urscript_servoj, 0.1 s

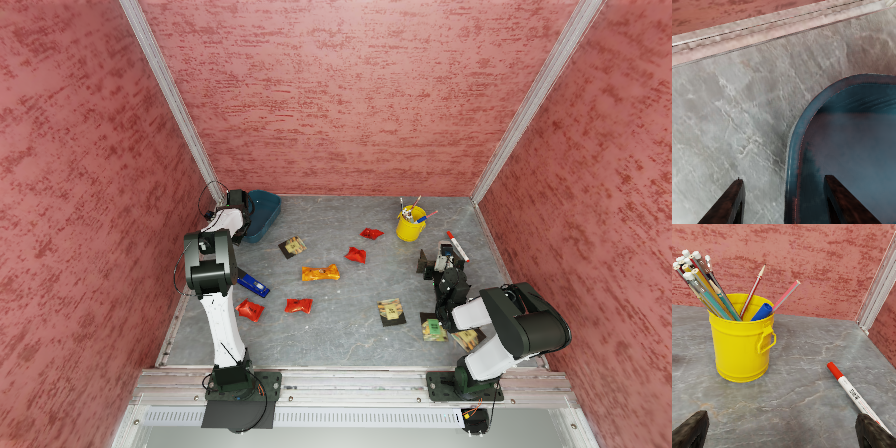R joints 10 92 13 70 17 -4, 372 -284 120, 98 -11 -16, -9 -99 12, 92. L joints 9 125 95 -35 -22 -61, 493 438 52, 31 42 -85, 93 -32 18, 51. Camera -117 59 884, 62 -1 -78, 0 -100 1
servoj([0.1830, 1.6117, 0.2350, 1.2241, 0.2900, -0.0690]) # right
rq_move(0) # right
servoj([0.1523, 2.1903, 1.6523, -0.6176, -0.3809, -1.0666]) # left
rq_move(114) # left

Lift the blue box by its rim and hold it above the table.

servoj([0.1591, 2.2020, 1.6493, -0.6110, -0.3661, -1.0463]) # left
rq_move(232) # left
